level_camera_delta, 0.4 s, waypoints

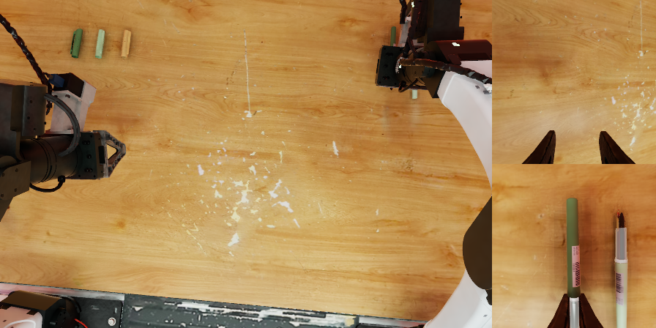R 272 727 315, 3 93 36, 100 1 -9, 9. L -223 641 144, 35 89 30, 94 -34 -8, 44. Camera 754, 0 98 18, 100 0 0

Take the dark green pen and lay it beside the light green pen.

R503511488494499499491 L500500500500498500501
